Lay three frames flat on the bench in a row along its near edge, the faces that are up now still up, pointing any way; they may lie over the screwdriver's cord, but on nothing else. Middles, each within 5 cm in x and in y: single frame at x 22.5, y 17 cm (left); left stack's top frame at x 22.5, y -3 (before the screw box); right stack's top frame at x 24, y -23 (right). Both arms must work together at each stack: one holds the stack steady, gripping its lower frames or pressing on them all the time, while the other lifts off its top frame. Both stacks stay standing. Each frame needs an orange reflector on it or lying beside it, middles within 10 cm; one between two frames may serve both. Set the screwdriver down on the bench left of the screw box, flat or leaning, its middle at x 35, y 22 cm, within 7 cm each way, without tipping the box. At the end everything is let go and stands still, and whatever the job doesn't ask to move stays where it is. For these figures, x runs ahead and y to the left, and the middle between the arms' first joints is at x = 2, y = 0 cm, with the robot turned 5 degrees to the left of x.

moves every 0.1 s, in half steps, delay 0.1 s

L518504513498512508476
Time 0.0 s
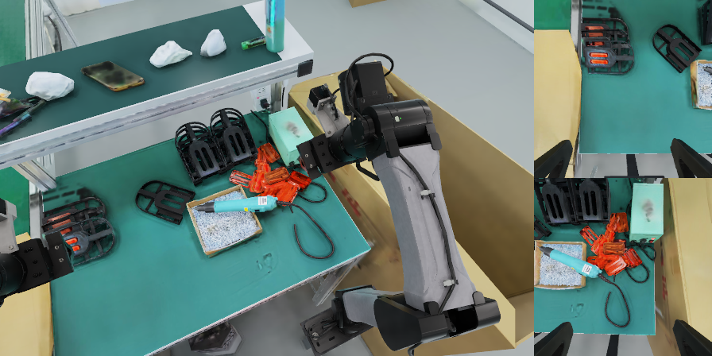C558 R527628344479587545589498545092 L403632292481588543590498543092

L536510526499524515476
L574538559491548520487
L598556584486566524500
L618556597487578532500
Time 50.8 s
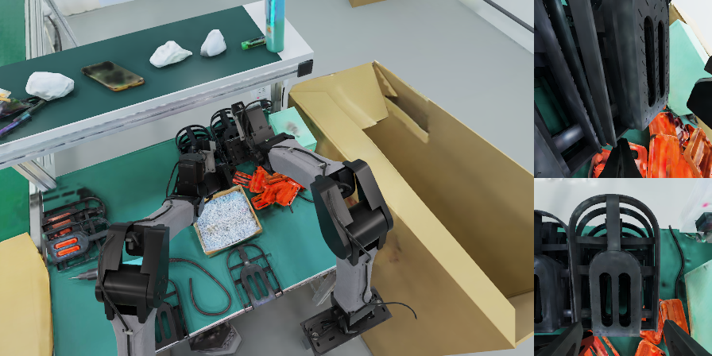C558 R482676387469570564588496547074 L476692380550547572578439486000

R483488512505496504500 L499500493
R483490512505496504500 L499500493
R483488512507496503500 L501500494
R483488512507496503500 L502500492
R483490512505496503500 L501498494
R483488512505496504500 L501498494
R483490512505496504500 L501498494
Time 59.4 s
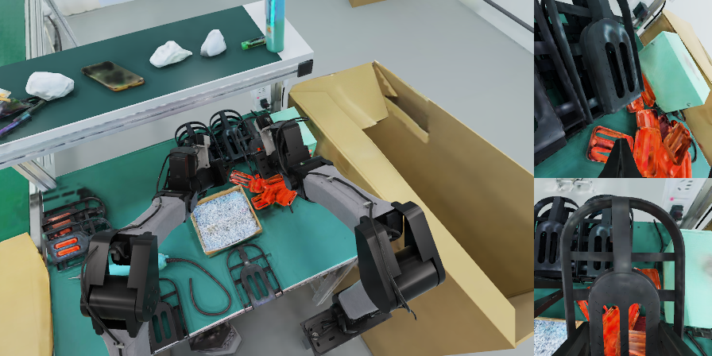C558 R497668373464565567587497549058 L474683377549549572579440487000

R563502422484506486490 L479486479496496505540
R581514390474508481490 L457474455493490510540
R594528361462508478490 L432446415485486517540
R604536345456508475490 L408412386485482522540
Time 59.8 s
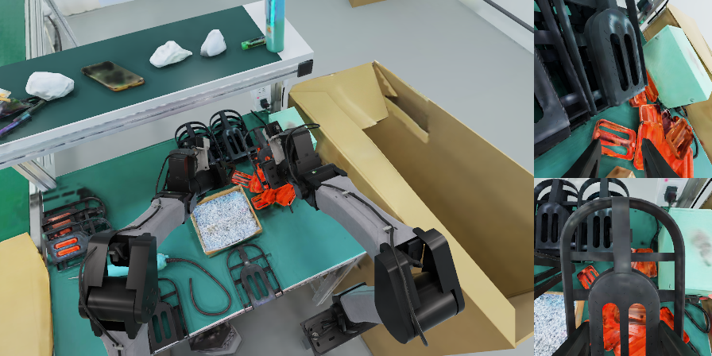C558 R506667360468571562588498548058 L471685372547555569580441492046

R609546335449510472490 L397380372485480526540
R610556324442508468490 L395382362482480529526
R603564319444510469490 L396394354477480529510
R599572314445512472490 L396410349473480529500
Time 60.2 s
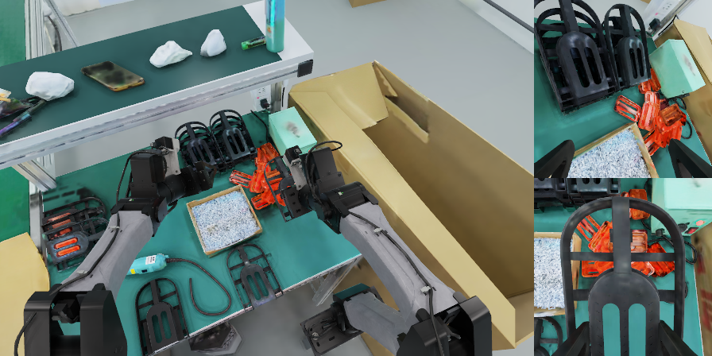C558 R520670338478585548590498544058 L454661356532560573587451502091

R578592320451510473490 L395432338466480530500
R562602335455508474490 L396438332461480530500
R538612396467506480490 L398436328461480530500
R520612452480506486490 L398430326464480529500
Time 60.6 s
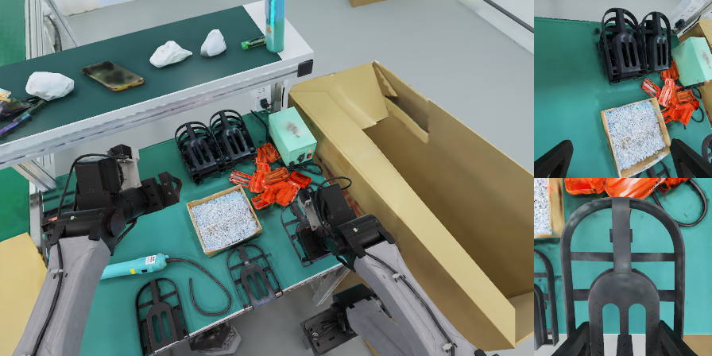C558 R528684314486594531590499544058 L436650336515573567592464519091

R513590491494508490490 L400436318464480529500
R503566512503506495490 L404440315462480529500
R498540519508504497490 L411446319462482529500
R499528517507504499490 L419448325463486527500
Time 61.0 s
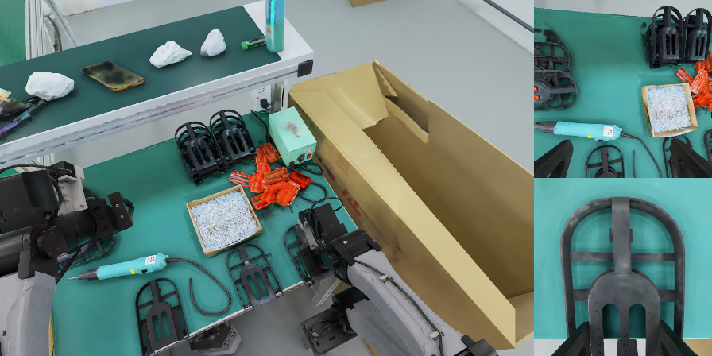C558 R529697312490596526591498542058 L417639313495582557591481536091

R501518512505504498490 L436456344466490521500
R505514503 L451462364469492519500
R504506502501502498517 L473486403473498511500
R501500503502500501517 L483504432474500503500
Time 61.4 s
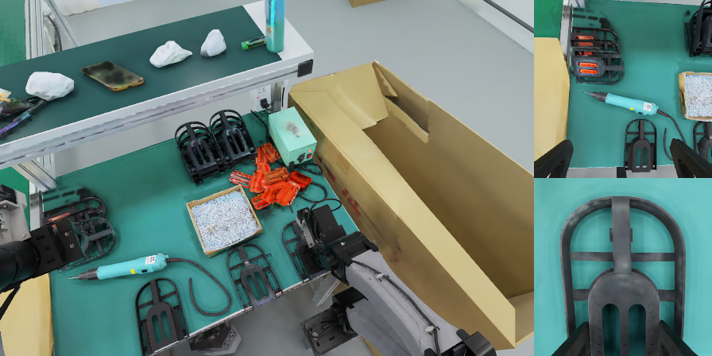C558 R528698314488595530591498542066 L403633295482587545589496545091

R502500501500500500516 L499504464486504502500
R502504496 L506494487497504501500
R504506495 L510492494
R504506495 L510492494
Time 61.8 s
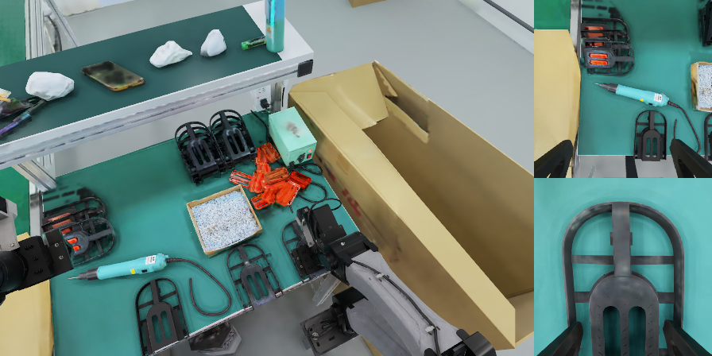C558 R528698314488594531591498542074 L403633293482589543590498544091

R505504494 L508494493
R505504494 L508494493
R505504494 L508494493
R505506494 L508494493
R505506494 L508494493
R505506494 L508494493
R505504494 L508494493
R505504494 L506494492
R505504494 L506494492
R505504494 L506496492
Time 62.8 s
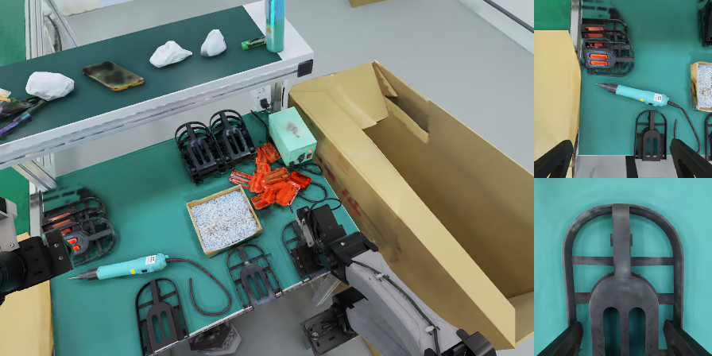C558 R528698315488594531591498542074 L403633293481588543590498544091

R505504494 L505496494
R505504494 L505496494
R505504494 L505496494
R504504495 L505496494
R503504495 L505496494
R503502495 L503496493
R503502495 L503496495
R503502495
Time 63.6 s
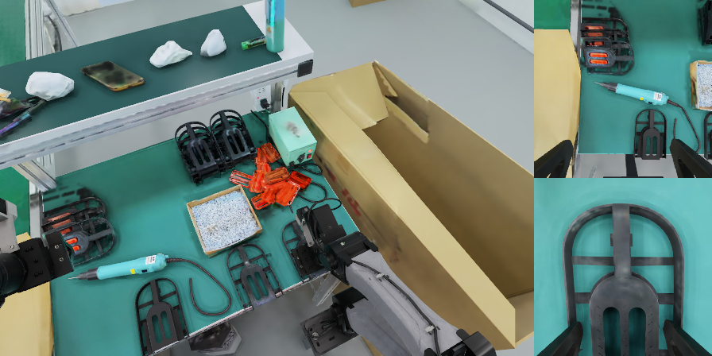C558 R528698315488594531591498542074 L403633292481588543590498544091

R503502495
R503502495
R503502495
R509472491497502496500
R513442486
R506402510498504495518
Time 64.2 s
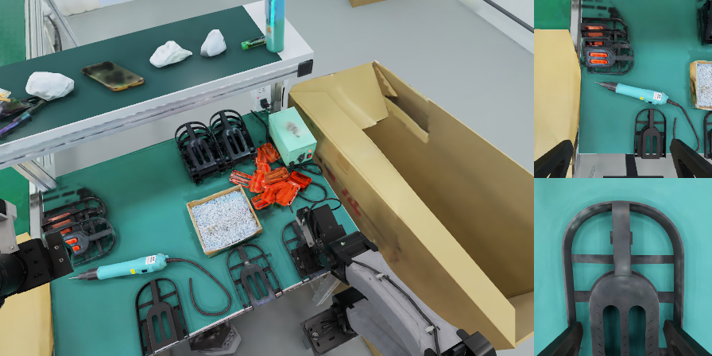C558 R529696313489595528591498542074 L403632292481588543590498543091

R499374535500508496518
R474390598507504499510
R453424646513502500500
R444458670515502501500
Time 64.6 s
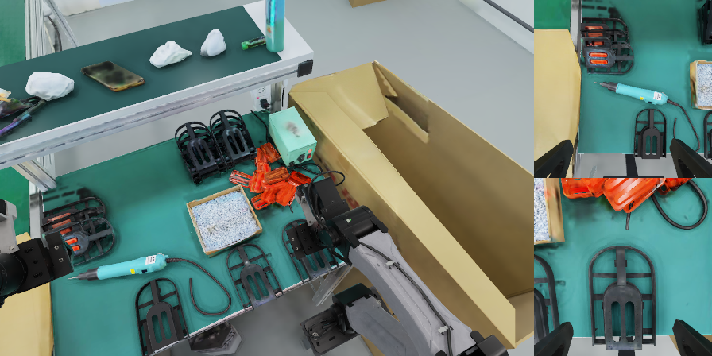C558 R524678325489594531591498541092 L403632292481588543590498543091

R434458688524502505500
R434454692532502508500
R433456694533504509500
R447490659528504507500
